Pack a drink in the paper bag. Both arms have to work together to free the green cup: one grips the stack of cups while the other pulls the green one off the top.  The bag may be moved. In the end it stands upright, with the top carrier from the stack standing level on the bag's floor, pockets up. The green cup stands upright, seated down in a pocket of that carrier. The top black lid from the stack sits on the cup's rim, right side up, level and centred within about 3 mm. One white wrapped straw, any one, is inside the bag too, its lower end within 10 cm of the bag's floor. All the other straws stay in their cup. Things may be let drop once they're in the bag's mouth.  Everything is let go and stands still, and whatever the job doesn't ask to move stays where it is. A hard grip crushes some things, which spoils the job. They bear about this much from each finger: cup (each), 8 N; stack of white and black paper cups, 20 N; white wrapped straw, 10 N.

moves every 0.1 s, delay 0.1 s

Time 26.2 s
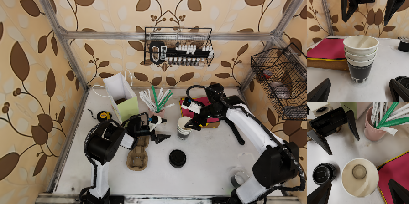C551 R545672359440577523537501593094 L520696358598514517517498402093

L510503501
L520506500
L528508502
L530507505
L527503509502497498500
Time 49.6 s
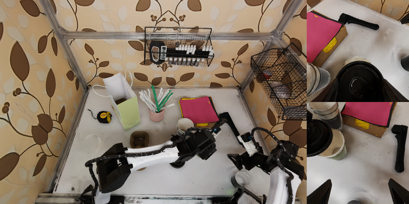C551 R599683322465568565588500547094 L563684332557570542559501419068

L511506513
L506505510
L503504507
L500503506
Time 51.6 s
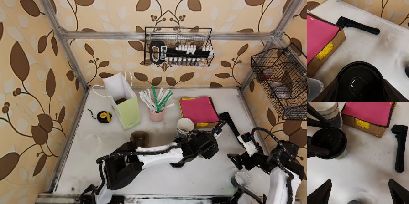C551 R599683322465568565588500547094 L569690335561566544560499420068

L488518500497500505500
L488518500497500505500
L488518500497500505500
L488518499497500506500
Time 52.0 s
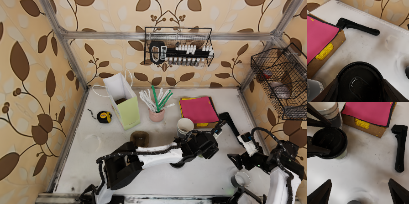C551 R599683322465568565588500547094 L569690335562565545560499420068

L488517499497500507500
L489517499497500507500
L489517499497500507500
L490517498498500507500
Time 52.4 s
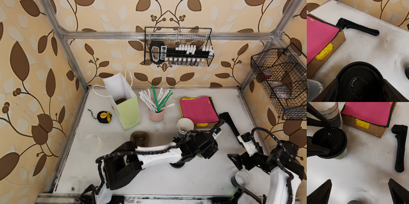C551 R599683322465568565588500547094 L569690335563564544559497419068

L491516498498500507500
L491515499498500507500
L491515499498499507500
L491515499498499506500
L491515499498499506500
L491515499498499506500
L492515499498499506500
L492515499498499506500
L492515499498499506500
L492515500499499506500
L492515499499499506500
L496506498499500506500
L501497497499500506500
L500494499499500506500
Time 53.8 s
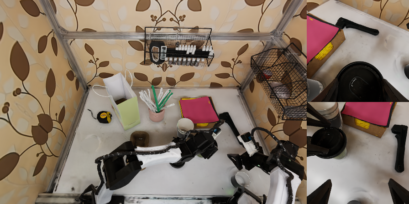C551 R599683322465568565588500547094 L568690335562565543559497419068

L500490501499499504500
L501488502
L501484503
L503484503
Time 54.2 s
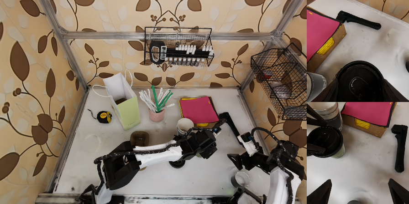C551 R599683322465568565588500547094 L566690334557571541559499419068

L504484503502500498500
L505484503502500497500
L506484503502500497500
L507484502503500496500
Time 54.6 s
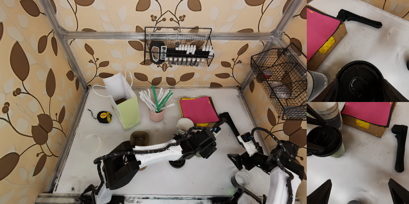C551 R599683322465568565588500547094 L565690334556572541559500420068

L507484502503500496500
L507484502503500496500
L507484502503500496500
L508485502503500495500
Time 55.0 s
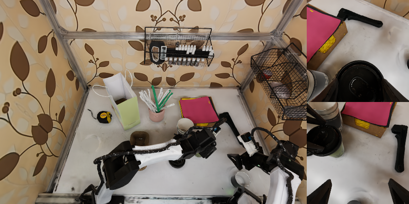C551 R599683322465568565588500547094 L565690335555573541559500420068

L509485502503500495500
L509485502503500494500
L509485502503500494500
L509486502502500494500
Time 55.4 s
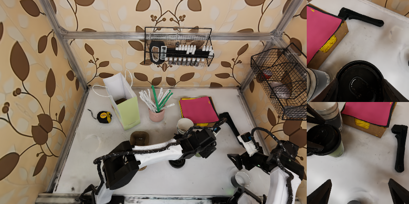C551 R599683322465568565588500547094 L564690335554573542560501420068

L510486501502501494500
L509487501502501494500
L508489501502501495500
L505493500501500497500
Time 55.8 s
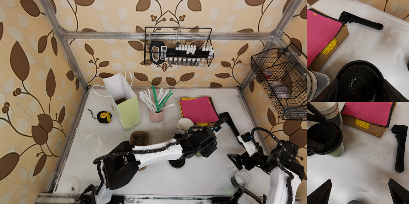C551 R599683322465568565588500547094 L566688336556571543560501420068

L502495500
L501497500
hold
hold
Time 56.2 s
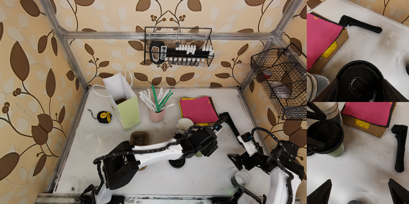C551 R599683322465568565588500547094 L567686336558569543560500420068

hold
L499503499
L499507499
L499510499
L498515499
L497519498
L495523497
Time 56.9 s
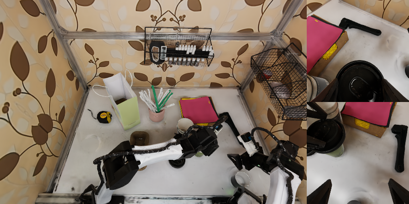C551 R599683322465568565588500547094 L567686336559567544560500420068

L495524497
L495524497498500503500
L495524497498500503500
L494525497498500503500
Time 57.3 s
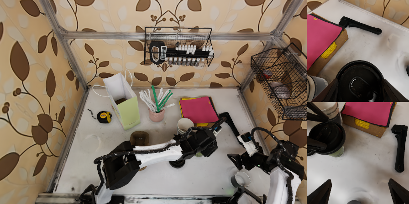C551 R599683322465568565588500547094 L567688336559567544560500420068

L493526496498500503500
L493524496498500503500
L494520497498500503500
L493520496498500504500
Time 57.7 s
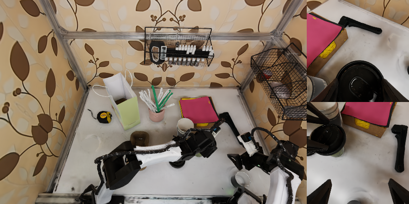C551 R599683322465568565588500547094 L567689336560566545560499420068

L493520496498500504500
L493520496498500504500
L492520496498500505500
L492519496497500505500
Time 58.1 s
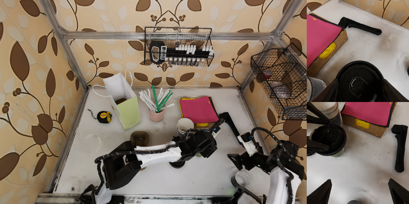C551 R599683322465568565588500547094 L567690336561565545560499420068

L492518496497500506500
L492518496497501506500
L492517496497501506500
L492517496497501506500
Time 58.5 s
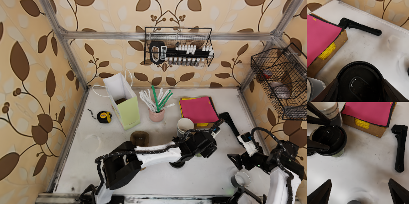C551 R599683322465568565588500547094 L568690336562564545560499420068

L492517496497501507500
L492517495497501507500
L492516495497501506500
L493515496497501506500
L493515496497501506500
L494515496497501506500
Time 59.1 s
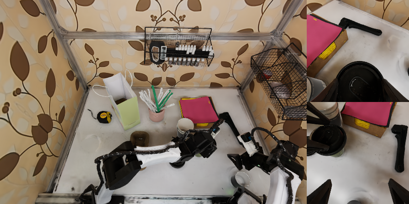C551 R599683322465568565588500547094 L567690336562564546560499420068

L494515496497501506500
L494515496497501506500
L494515496497500506500
L494514496497501506500
L494515497497500506500
L494515497497500506500
L494515496497500506500
L500498500497501506500
L505480503497501506500
L501474502498500504500
L499468500
L494465499502500495500
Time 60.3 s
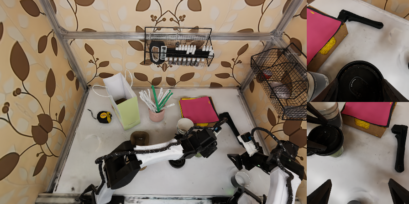C551 R599683322465568565588500547094 L566690335555572542560501420068

L488461497503500493500
L492461499504500492500
L494459501505500490500
L498457503506500488500
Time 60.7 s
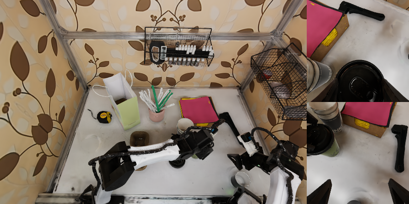C551 R599683322465568565588500547094 L559690332551576540560502420068

L498456504506500487500
L503456506507500487500
L506455508507500486500
L506455509507499485500
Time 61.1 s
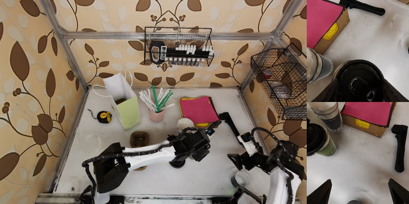C551 R599683322465568565588500547094 L555690330550577539559502419068

L505454508507499485500
L505454509508499485500
L506454510508499485500
L507454510508499484500
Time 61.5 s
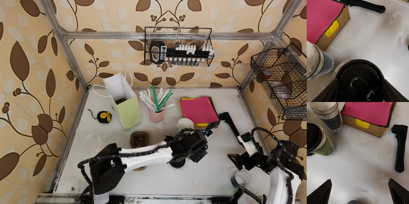C551 R599683322465568565588500547094 L552689329550578538559502419068

L510454512508499484500
L513454513508499484500
L516454514508499484500
L516454513508499484500
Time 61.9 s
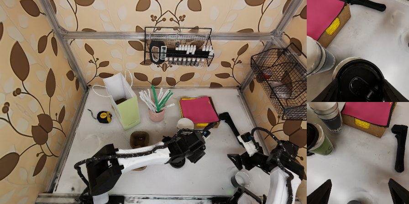C551 R599683322465568565588500547094 L550689328550578538559502419068

L516454513508499484500
L516454513508499484500
L516454512508499484500
L517457511508500485500
L517464509507500487500
L515474508505500490500
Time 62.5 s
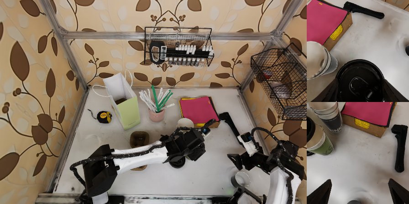C551 R599683322465568565588500547094 L551684330554574541559501420068

L512483506504500493500
L508490504503500495500
L504495503501500497500
L502499501
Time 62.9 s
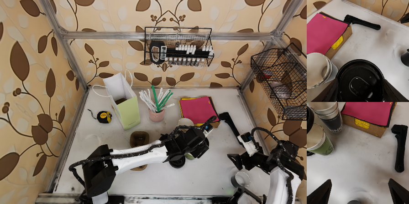C551 R599683322465568565588500547094 L554678332559568543559500419068

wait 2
L500502499
L499502499
L499502499
L500502499
L500502499
L500502499
L499502499
L492503497498500503500
L485503494496500506500
L485503494497500505500
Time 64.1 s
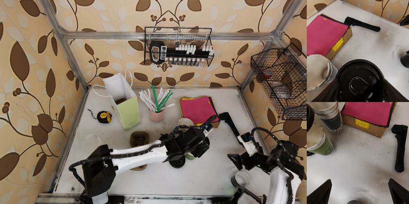C551 R599683322465568565588500547094 L554678332559568543559500419068

L482501493496500506500
L482500493496500505500
L481502493495500506500
L485503494496500505500
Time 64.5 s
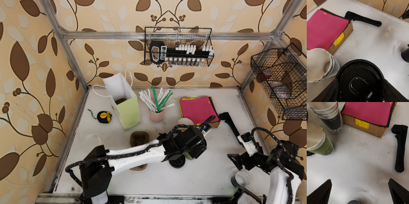C551 R599683322465568565588500547094 L550678330556571542559500419068

L486503494496500505500
L487503494496500504500
L486502494496500504500
L486501495496499504500
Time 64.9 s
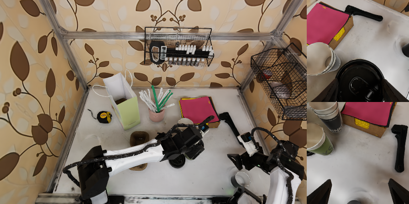C551 R599683322465568565588500547094 L547679329554575540559500419068

L486501494496499504500
L488502495497500504500
L491501496498500502500
L493500497
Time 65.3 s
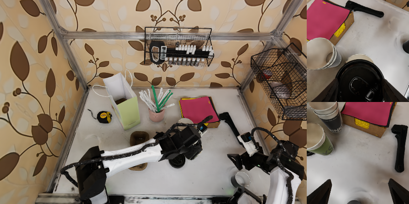C551 R599683322465568565588500547094 L545679328552577538559500419068

L494500497
L495501497
L495502497
L495503498
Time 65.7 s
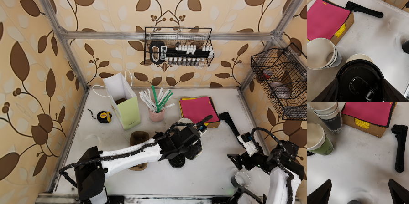C551 R599683322465568565588500547094 L545678328552576538559500419068

L496503498
L497504499
L498505499
L498504499
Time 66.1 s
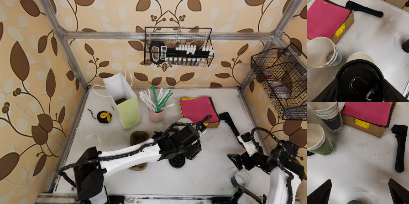C551 R599683322465568565588500547094 L544678328552577538559500419068

L498504500
L499502500
hold
hold
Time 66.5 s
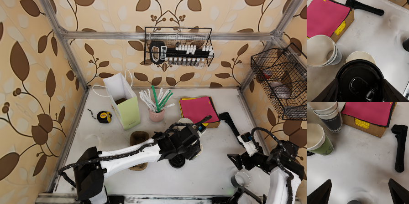C551 R599683322465568565588500547094 L543679328551578537559500419068

hold
L505504503
L510508506
L515512509
L520515511
L519513511
L520508511
L520503511
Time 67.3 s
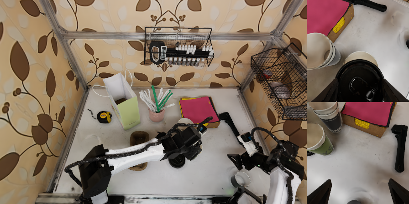C551 R599683322465568565588500547094 L545684329549579536560500420068

L521502511502500497500
L519503509
L515506507
L512507506
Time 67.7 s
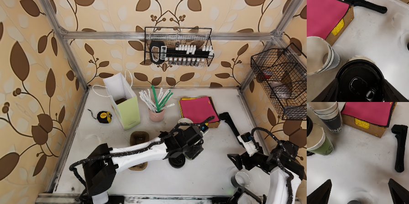C551 R599683322465568565588500547094 L547685330549579537560500420068

L512506506
L510509505
L509514505
L508515504
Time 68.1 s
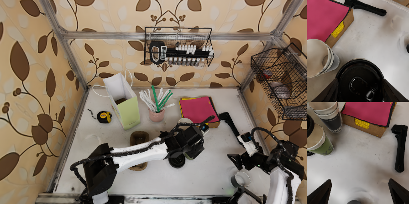C551 R599683322465568565588500547094 L549684331551578537560499420068

L507516504
L506514503
L506513503
L506512503
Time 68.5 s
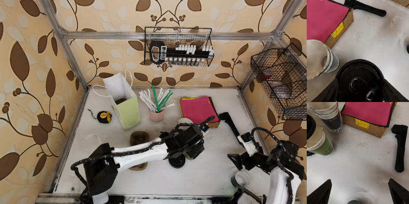C551 R599683322465568565588500547094 L549685331551577538560499420068

L506512503
L504511502
L503506502
L502501501
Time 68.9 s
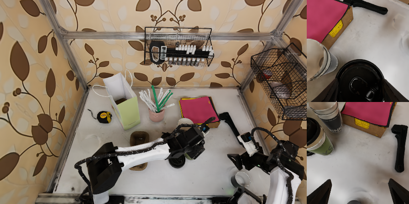C551 R599683322465568565588500547094 L550688332550578537560500420068

hold
hold
hold
hold
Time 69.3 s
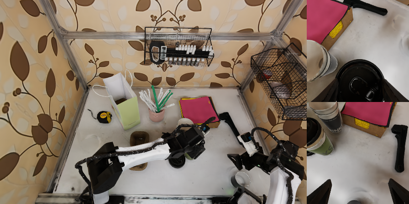C551 R599683322465568565588500547094 L551688332551577537560499420068

L499502500
L499504500
L499505500
L499507500
L499507500
L500507500
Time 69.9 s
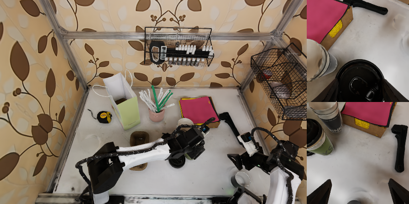C551 R599683322465568565588500547094 L551689332551578537560499420068

L500507500
L500507500
L498508500
L497509499
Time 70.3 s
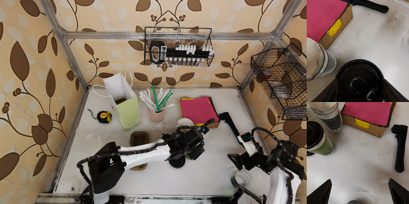C551 R599683322465568565588500547094 L551691332551577537560499420068

L496510498
L495509498
L494507498
L495504498
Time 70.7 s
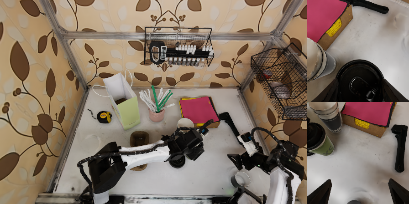C551 R599683322465568565588500547094 L551692332552576538560499420068

L495505498
L495505498
L495504498
L495505498499500503500
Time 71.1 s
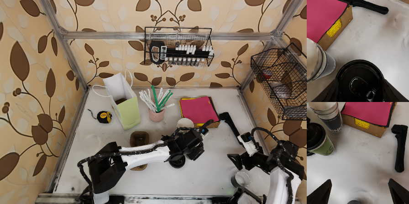C551 R599683322465568565588500547094 L551692332553576538560499420068

L495504498499500503500
L495504498499500503500
L495504498499500503500
L495504498
L495504498
L495504498
L495504498
L496504498
L497504499
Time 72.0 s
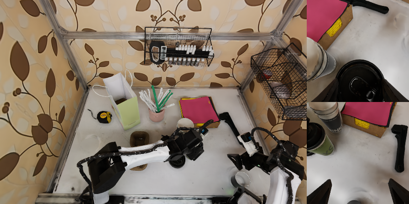C551 R599683322465568565588500547094 L551692332552576538560499420068

L497504499
L498504499
L498504499
L502502499500501500500
L507499499501501499500
L507496499
L507493499
L506490501
L507488501
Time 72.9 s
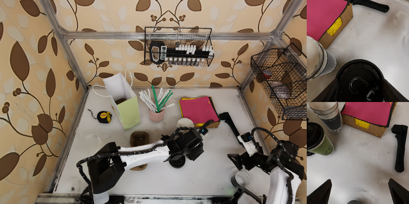C551 R599683322465568565588500547094 L550692332551577538560500420068

L509484502501500497500
L511480502502500496500
L512467503502500495500
L514454504503501493500
